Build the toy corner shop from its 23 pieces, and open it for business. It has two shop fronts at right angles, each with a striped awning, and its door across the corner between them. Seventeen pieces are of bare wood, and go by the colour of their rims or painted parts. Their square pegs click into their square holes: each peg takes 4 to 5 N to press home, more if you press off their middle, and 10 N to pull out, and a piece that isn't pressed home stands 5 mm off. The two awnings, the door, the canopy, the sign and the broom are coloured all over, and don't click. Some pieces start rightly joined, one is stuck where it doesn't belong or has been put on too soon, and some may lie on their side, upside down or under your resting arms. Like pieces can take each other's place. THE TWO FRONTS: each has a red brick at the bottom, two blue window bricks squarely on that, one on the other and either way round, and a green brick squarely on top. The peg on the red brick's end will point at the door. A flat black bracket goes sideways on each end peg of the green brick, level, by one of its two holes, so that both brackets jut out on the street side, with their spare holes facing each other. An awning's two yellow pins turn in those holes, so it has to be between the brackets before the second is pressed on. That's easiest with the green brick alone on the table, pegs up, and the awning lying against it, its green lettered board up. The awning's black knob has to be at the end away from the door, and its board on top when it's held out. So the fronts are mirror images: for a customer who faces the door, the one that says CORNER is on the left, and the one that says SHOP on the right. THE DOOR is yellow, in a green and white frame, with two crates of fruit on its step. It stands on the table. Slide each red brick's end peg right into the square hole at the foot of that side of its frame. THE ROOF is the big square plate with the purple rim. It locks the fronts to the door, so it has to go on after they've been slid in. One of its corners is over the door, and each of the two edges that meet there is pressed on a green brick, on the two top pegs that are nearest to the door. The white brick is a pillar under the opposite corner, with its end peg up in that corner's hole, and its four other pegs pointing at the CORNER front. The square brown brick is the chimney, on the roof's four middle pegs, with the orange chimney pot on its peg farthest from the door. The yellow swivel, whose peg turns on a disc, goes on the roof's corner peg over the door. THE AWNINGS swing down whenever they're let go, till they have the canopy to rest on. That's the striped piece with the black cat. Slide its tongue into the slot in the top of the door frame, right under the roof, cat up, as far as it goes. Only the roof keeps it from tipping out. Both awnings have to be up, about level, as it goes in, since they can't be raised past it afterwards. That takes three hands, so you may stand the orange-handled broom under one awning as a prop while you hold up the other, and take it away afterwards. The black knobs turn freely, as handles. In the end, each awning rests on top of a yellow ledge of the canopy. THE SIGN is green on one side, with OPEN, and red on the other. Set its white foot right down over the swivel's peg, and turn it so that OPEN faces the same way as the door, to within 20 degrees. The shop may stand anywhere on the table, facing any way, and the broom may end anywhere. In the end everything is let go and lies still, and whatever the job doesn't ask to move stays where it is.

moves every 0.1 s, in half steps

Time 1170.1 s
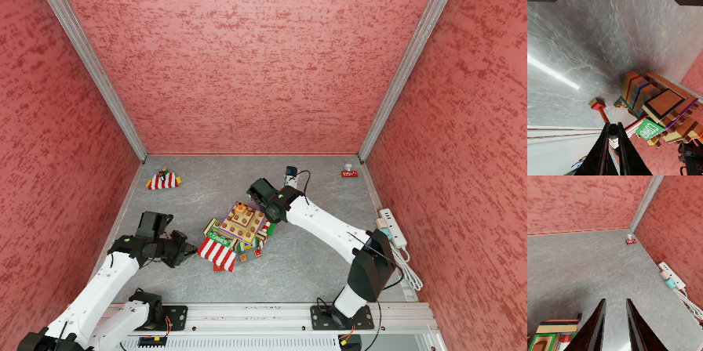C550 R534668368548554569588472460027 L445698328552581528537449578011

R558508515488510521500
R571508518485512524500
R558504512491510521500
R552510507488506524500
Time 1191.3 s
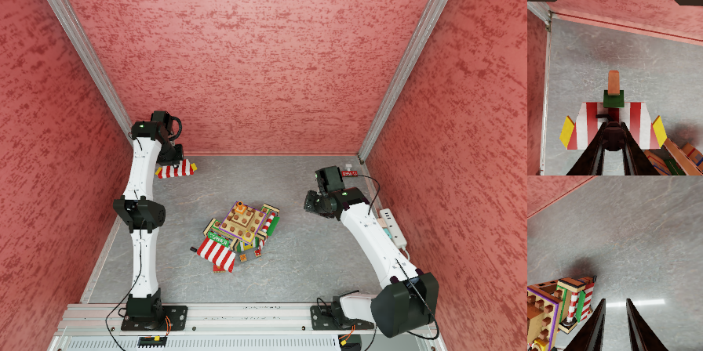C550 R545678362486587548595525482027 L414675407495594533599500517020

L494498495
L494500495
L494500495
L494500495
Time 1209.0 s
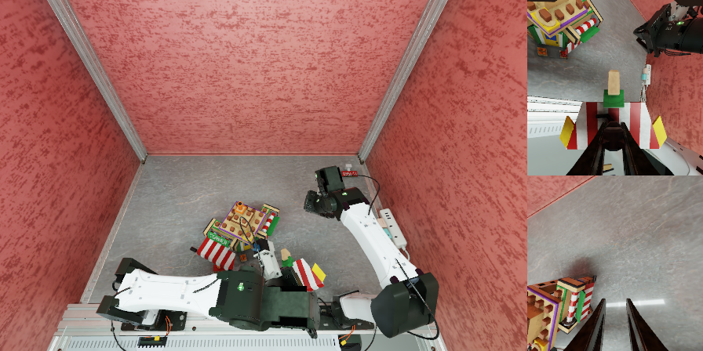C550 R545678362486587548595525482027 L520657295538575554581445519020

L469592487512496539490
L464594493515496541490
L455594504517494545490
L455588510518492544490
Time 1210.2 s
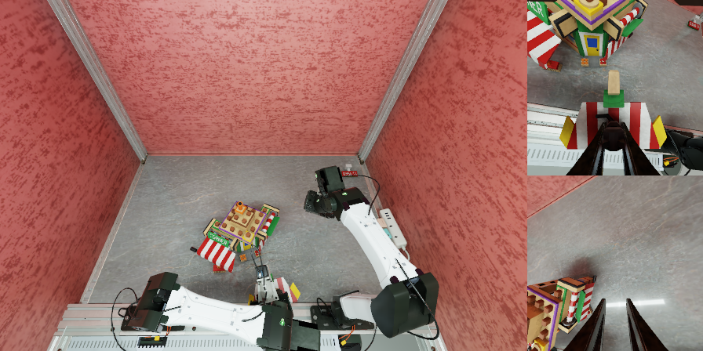C550 R545678362486587548595525482027 L509690295502576565596481520020

L440554562516484547490
L440546569513482544490
L444534555511486540490
L445526548509488536490
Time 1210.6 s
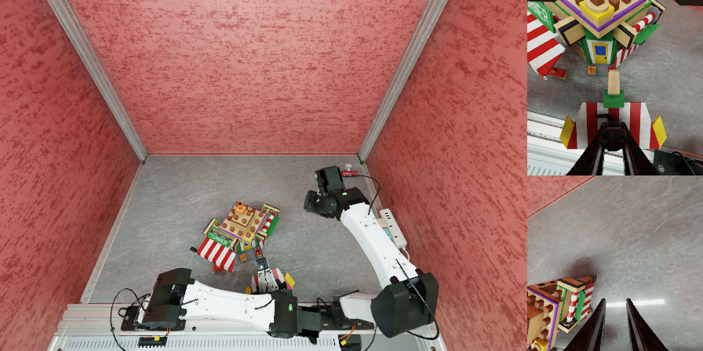C550 R545678362486587548595525482027 L506695302490574566595488528020

L444520542510490535490
L446518543509490533490
L445520540507492535490
L448520535506494534490
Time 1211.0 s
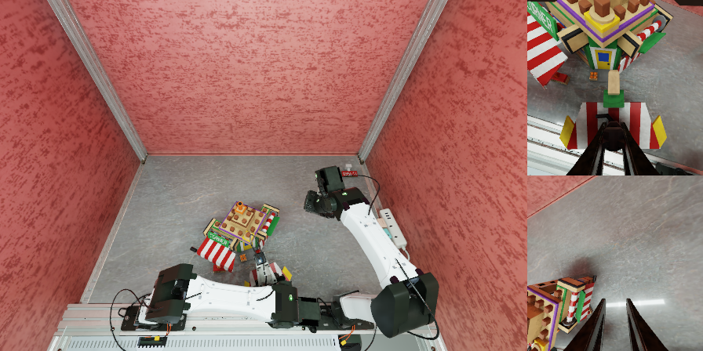C550 R545678362486587548595525482027 L505695307486574566594489532019

L449520530506498534490
L450518529507500532490
L453516531506502531490
L457512529505502528490
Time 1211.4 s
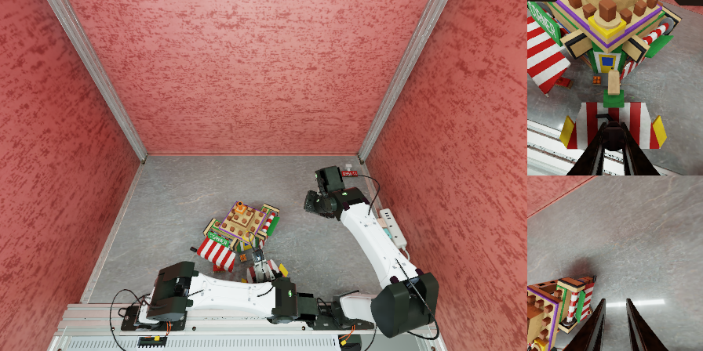C550 R545678362486587548595525482027 L502697310482573567594492533019

L464508525505502525490
L466504519504502524490
L466504513504504524490
L466504513504502524490
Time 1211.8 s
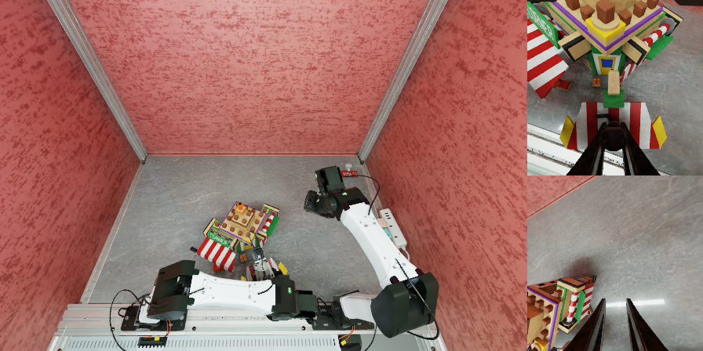C550 R545678362486587548595525482027 L502697311482572567594493533020

L466504513505502522490
L466502513503502521490
L466502513503502521490
L464502512504502524490
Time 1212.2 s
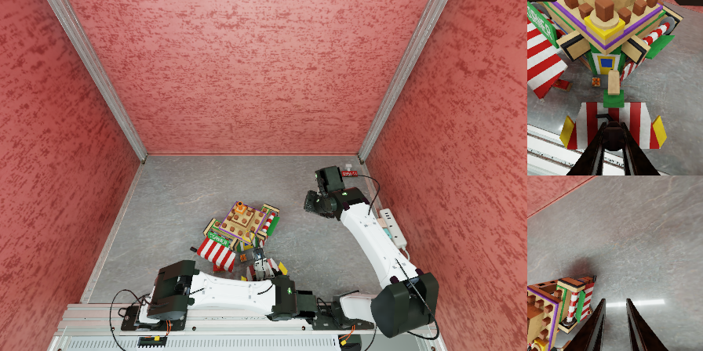C550 R545678362486587548595525482027 L502698311482572567594493532020

L464500512505502522490
L464500512505500522490
L464500512505500522490
L464500512503500521490
L464500512503500521490
R491516505492496506500 L464500512503500521490
R481530507484492513500 L464500512502500523490
R470550511476488522500 L464500512503500521490
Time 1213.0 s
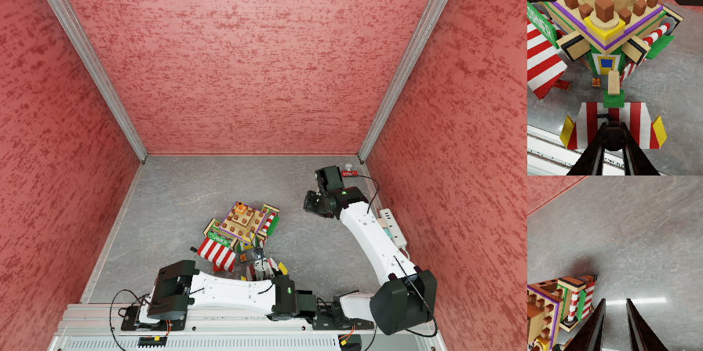C550 R544681362483588544594528482027 L502698311482572567594493533020

R463560513471484528500 L465500510503502521490
R457558514472482534500 L467500509503502521490
R453552513474480538500 L468498507503502521490
R453546513475482542500 L470498508502502520490
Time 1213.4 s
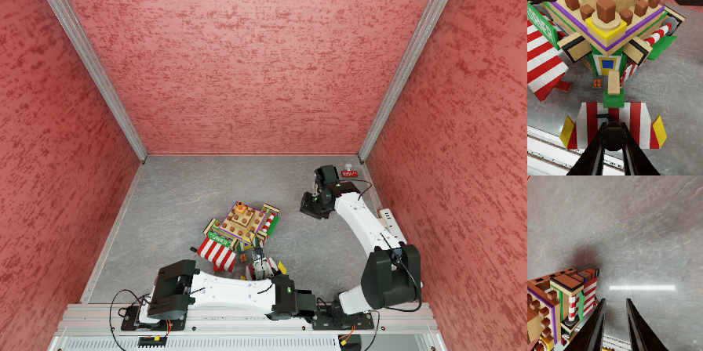C550 R540691363467591527590538481027 L502698311481572567594494533020

R453540513476482545500 L471498507502502520490
R454536511477484546500 L471498507502502520490
R456530513479486547500 L471498507503500518490
R457524514482488550500 L471498507503500518490
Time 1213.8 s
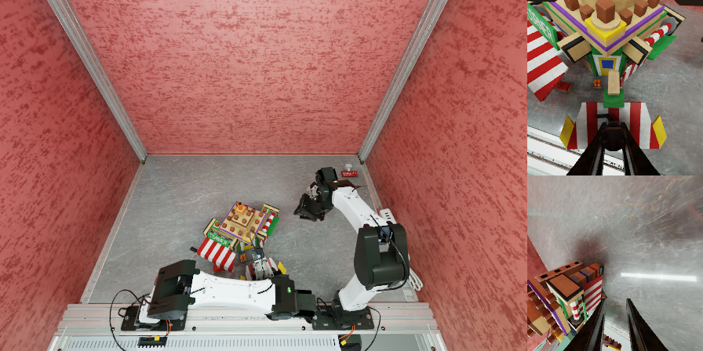C550 R535699364449585512582553478027 L502698311481572567594494532020

R459520515482490553500 L471498507503500518490
R460518516485492553500 L471498507503500518490
R460518516485494553500 L471498507503500518490
R457516514489494545500 L474498507502500517490
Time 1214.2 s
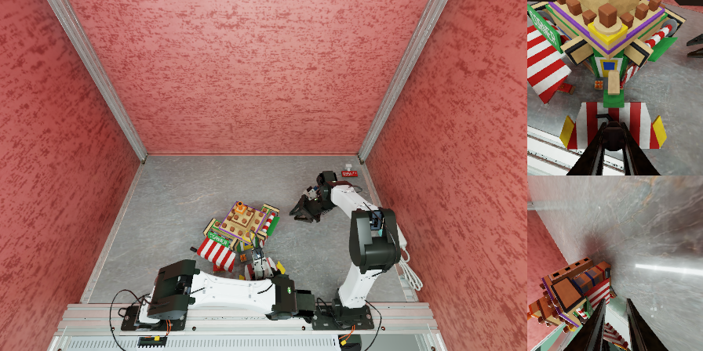C550 R531705366431572504569567473027 L500698312480571568595496532020

R460514511492496538500 L478500505501500514490
R464510506494496532500 L485502503501500511490
R471508504495498525500 L489504501501502508490
R474514497493500518500 L492504501499502507490
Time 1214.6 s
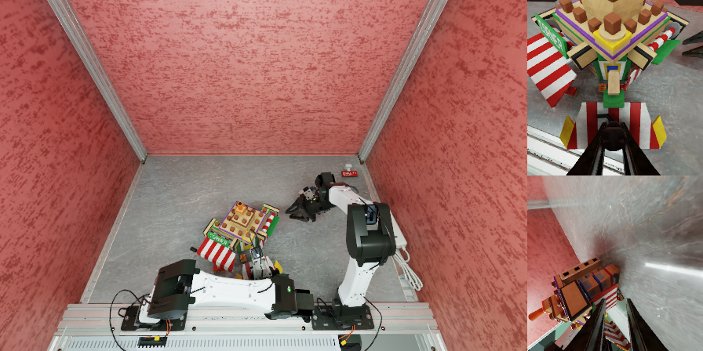C550 R527706369423563504560575473027 L499697312477570568595499532020

R477518494490500512500 L492504501501500506490
R475520490490500509500 L494502501
R474520491491498508500 L494504501
R476522488491498508500 L494504501
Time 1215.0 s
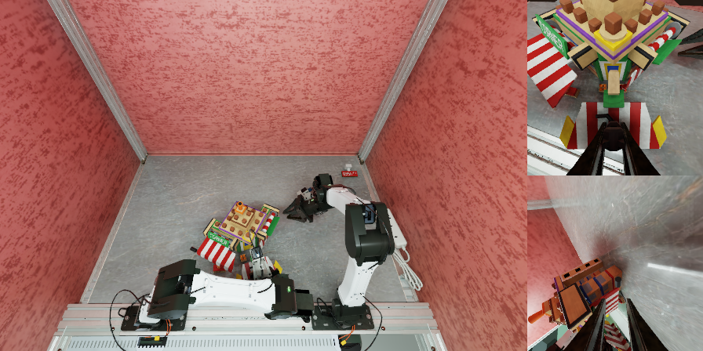C550 R525707369421562504559576473027 L498697312477569568595499532020

R482518490491498505500 L494504501
R488516490491500505500 L494504501
R491514490491500505500 L494504501
R492514488491498505500 L496504499
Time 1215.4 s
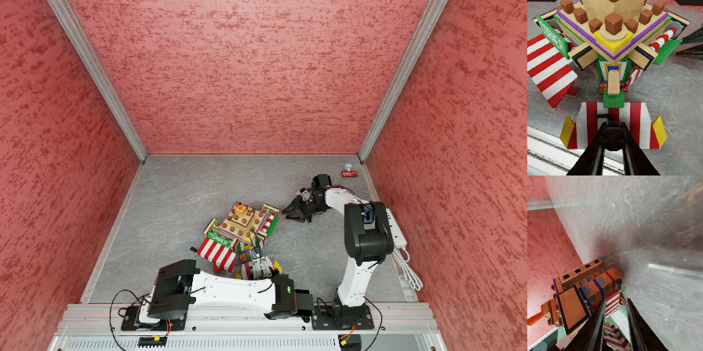C550 R524708369421561504558577473027 L498697312477569568595500532020

R492514488491498505500 L497502500
R492512488491498505500
R492512488491498505500
R492512488491498505500
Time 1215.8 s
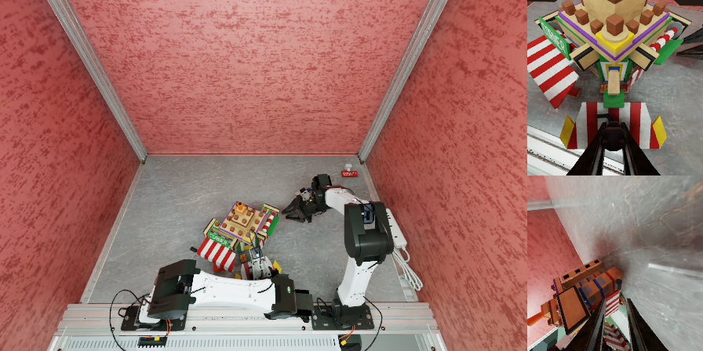C550 R524708369421561504558577473027 L498697312476569568595501532020

R492512488491498505500
R492512488491498505500
R492512488492498504500
R495508491493498502500
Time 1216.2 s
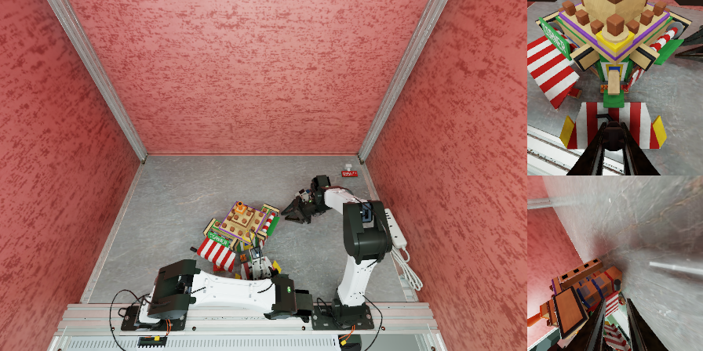C550 R523709368420560502557577472027 L498697312476569568595501532020

R496504492
R498500496
R498500496
R498500496
R498500496
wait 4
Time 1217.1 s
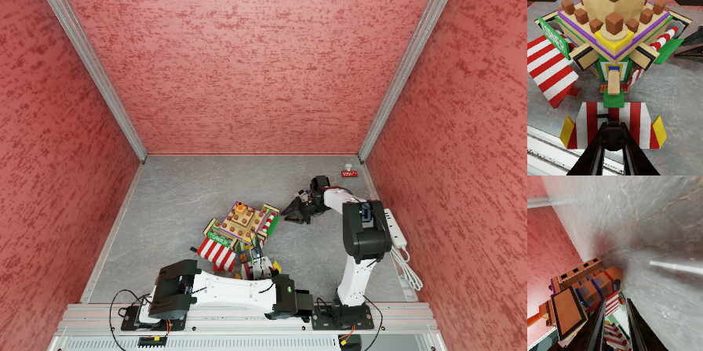C550 R523709368420560501557577471027 L498697312476569568595501532020

hold
hold
hold
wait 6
R492506501
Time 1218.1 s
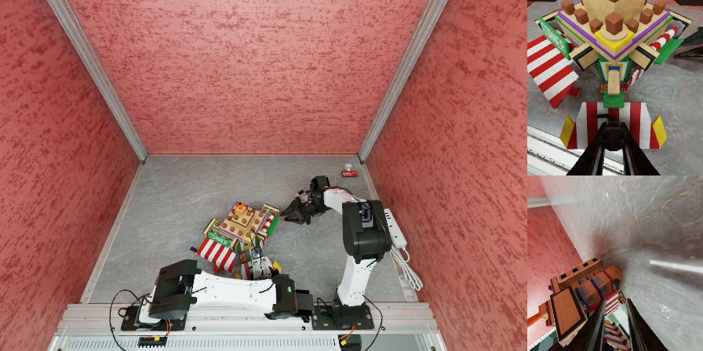C550 R523709367420560501557577471027 L498697312476569568595501532020

R482512500
R476520498
R476524498
R480526499
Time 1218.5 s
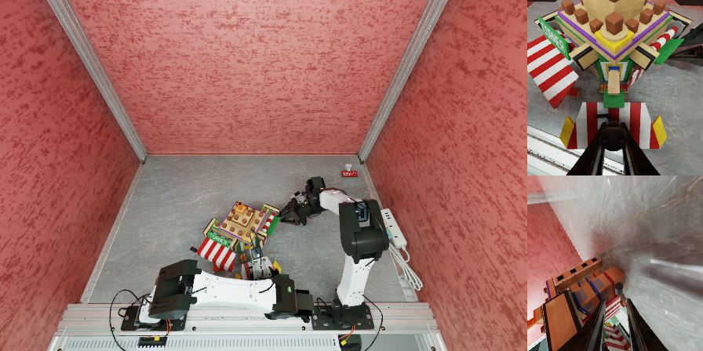C550 R519711367420560499557577471027 L498697312476569568595501532020

R485524503
R491518505
R493518505
R492518504
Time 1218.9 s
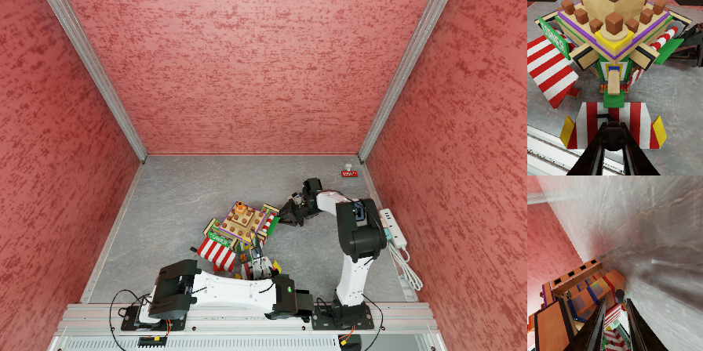C550 R516713367419559500557577470027 L498697312476569568595501532020

R493520502
R492520501
R492522501
R495520503505502497500
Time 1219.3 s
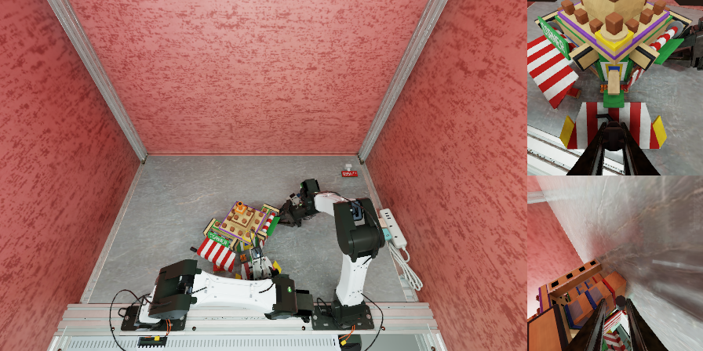C550 R514714367419559499556577470027 L498697312476569568595501532020

R499516502505502497500
R505514504504502495500
R505512504504504495500
R505510504504502495500
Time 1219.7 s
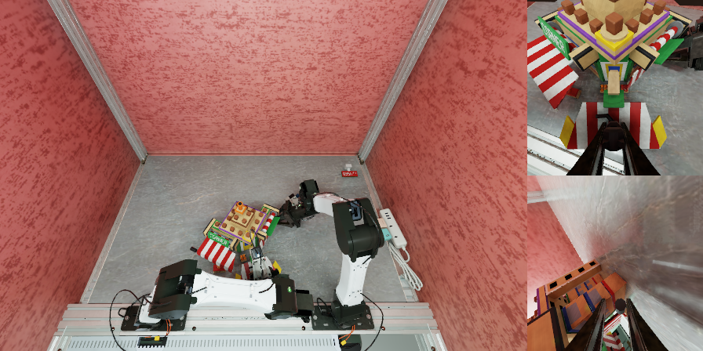C550 R513715367419559500556577471027 L498697312476569568595501532019

R505510504504502495500
R506510502504502495500
R506510502504502495500
R506510502504502495500
R506510502504502495500
R506510502
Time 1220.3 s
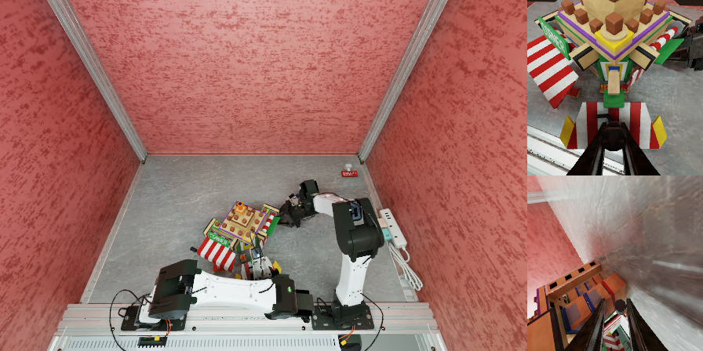C550 R513715367419559500556577471027 L498697312476569568595501532020

R506510502
R505506504
R503504503
hold
